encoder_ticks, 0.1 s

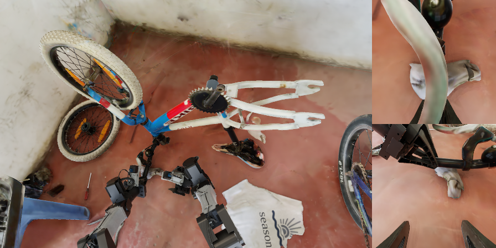R joints 33 128 78 7 -45 -35, 375 178 44, 4 88 -48, 100 -3 3, 71. L joints 25 97 41 6 21 24, 375 322 38, 70 -7 -71, -11 -99 -1, 23. Camera 143 -203 1128, 41 28 -87, 12 -96 -25
2423,3505,2930,2132,1533,1645,71,2338,3146,2516,2112,2291,2322,23

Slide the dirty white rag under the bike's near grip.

2386,3354,2807,2127,1535,1575,65,2345,3169,2516,2153,2315,2326,0
